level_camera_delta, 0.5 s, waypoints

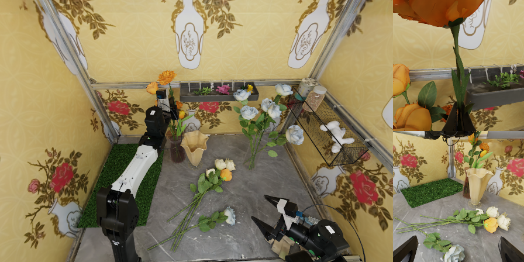R 227 617 218, -75 12 65, 66 -1 75, 94. L -113 450 632, 21 -14 97, 98 -5 -21, 4. Camera 877, 0 72 70, 100 0 0

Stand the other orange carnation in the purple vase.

R494502510494509500501 L496569496506500498496
